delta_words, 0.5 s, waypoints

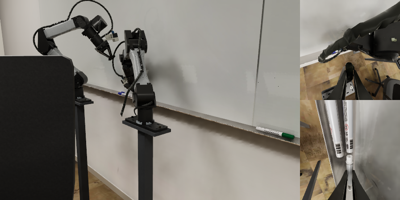R -74 302 1506, 28 90 35, 71 -43 55, 12. L -226 80 1486, 60 79 16, 38 -11 -92, 18. Camera 330, 0 22 98, 100 0 0

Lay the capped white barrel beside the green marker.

R left 1 down 15 near 17 tipnear 6 cw 1 tipleft 4 open 15 L up 1 tipaway 0 close 18
